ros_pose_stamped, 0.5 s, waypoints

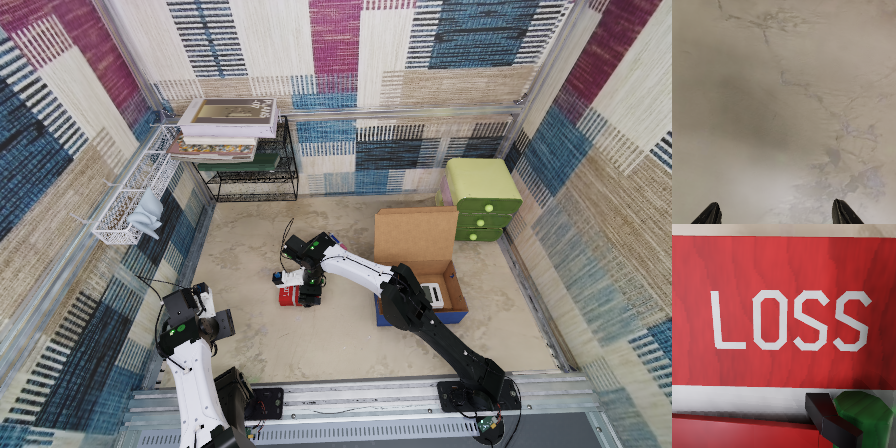R 309 149 18, -2 24 -97, 100 0 -2, 94. L 178 384 102, 43 11 -90, 29 -96 2, 61. Camera -109 46 883, 63 0 -78, -3 -100 -3
right_pose: {position: {x: 0.3091, y: 0.1493, z: 0.0183}, orientation: {x: -0.703, y: -0.701, z: -0.077, w: 0.091}}
right_gripper: {position: 0.0935}
left_pose: {position: {x: 0.1784, y: 0.3837, z: 0.1016}, orientation: {x: -0.963, y: -0.144, z: -0.227, w: 0.023}}
left_gripper: {position: 0.0610}

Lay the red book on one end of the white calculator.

right_pose: {position: {x: 0.3082, y: 0.1461, z: 0.0190}, orientation: {x: -0.704, y: -0.700, z: -0.073, w: 0.094}}
right_gripper: {position: 0.0533}
left_pose: {position: {x: 0.1786, y: 0.3877, z: 0.1044}, orientation: {x: -0.961, y: -0.146, z: -0.233, w: 0.036}}
left_gripper: {position: 0.0603}
